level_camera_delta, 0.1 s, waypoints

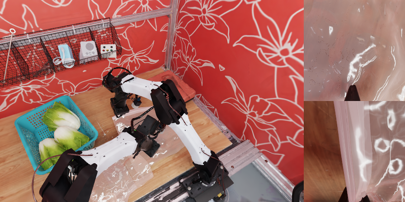R -171 690 516, -22 97 -3, 45 7 -89, 15. L 5 725 358, 26 91 32, 75 2 -66, 0. Camera 742, 1 75 67, 100 -1 0

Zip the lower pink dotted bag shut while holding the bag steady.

R484495492499500500498 L495513489493500503500
